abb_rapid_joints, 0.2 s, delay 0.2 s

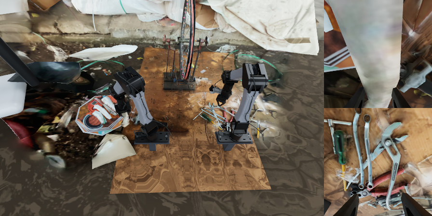R joints -1 106 58 -42 1 -51, 299 -247 130, -1 0 -100, 77 -64 -1, 63. L joints 42 108 52 -29 1 19, 218 455 95, 4 3 -100, 40 -92 -1, 41. Camera -496 191 1057, 62 0 -78, 0 -100 0
T_ROB_R: MoveAbsJ [-0.5,105.8,57.9,-41.8,0.8,-50.6], vmax, fine, tool0;
T_ROB_R: g_MoveTo 63.3;
T_ROB_L: MoveAbsJ [42.4,108.5,51.6,-29.5,0.9,19.2], vmax, fine, tool0;
T_ROB_L: g_MoveTo 40.9;

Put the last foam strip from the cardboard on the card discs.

T_ROB_R: g_MoveTo 63.0;
T_ROB_L: MoveAbsJ [50.4,118.2,63.8,-35.0,0.8,21.6], vmax, fine, tool0;
T_ROB_L: g_MoveTo 36.2;
